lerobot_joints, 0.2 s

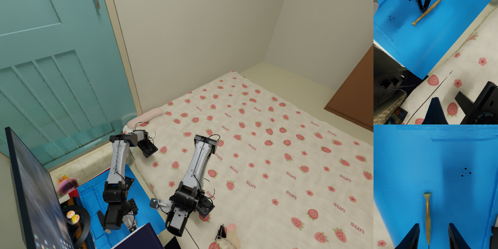R joints 48 135 117 -68 -3 -32, 314 112 48, 2 9 -100, 99 -17 0, 39. L joints 25 60 46 -73 27 77, 171 244 123, 24 -39 -89, -81 -59 4, 0. Camera 283 483 997, -46 -49 -74, -73 68 0
{"right_j1.pos": 48.0, "right_j2.pos": 134.8, "right_j3.pos": 117.5, "right_j4.pos": -67.9, "right_j5.pos": -2.6, "right_j6.pos": -32.5, "right_grip.pos": 41, "left_j1.pos": 24.6, "left_j2.pos": 59.5, "left_j3.pos": 45.8, "left_j4.pos": -72.5, "left_j5.pos": 27.4, "left_j6.pos": 77.0, "left_grip.pos": 0}

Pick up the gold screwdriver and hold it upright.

{"right_j1.pos": 49.2, "right_j2.pos": 138.5, "right_j3.pos": 123.5, "right_j4.pos": -77.3, "right_j5.pos": 1.4, "right_j6.pos": -30.9, "right_grip.pos": 42, "left_j1.pos": 22.0, "left_j2.pos": 58.8, "left_j3.pos": 46.7, "left_j4.pos": -68.7, "left_j5.pos": 28.3, "left_j6.pos": 71.1, "left_grip.pos": 0}
